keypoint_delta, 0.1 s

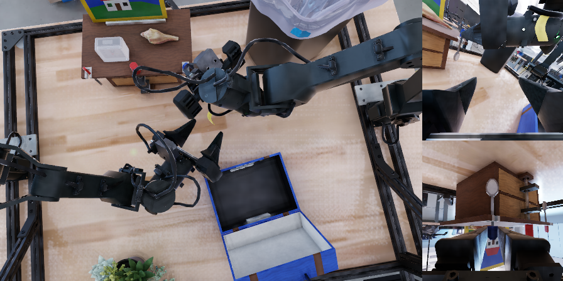R -46 567 262, -65 50 57, -66 -1 -75, 14. L -12 599 131, 58 10 81, 74 -48 -47, 78. Camera 697, 0 98 18, 100 0 0

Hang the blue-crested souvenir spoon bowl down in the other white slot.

R500501503494499496503499506 L500500500503498498497502502
